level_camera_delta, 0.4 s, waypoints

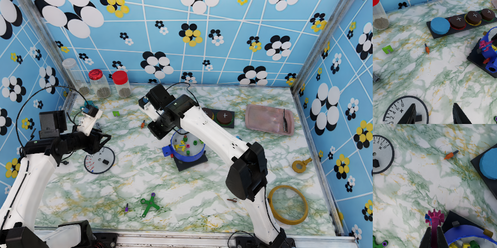R -101 715 460, -37 89 27, 65 4 76, 6. L -287 689 419, 44 66 60, 86 -12 -50, 42. Camera 884, 1 83 56, 100 -1 0

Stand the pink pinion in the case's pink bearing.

R609496488469547477494 L597480445537555479501
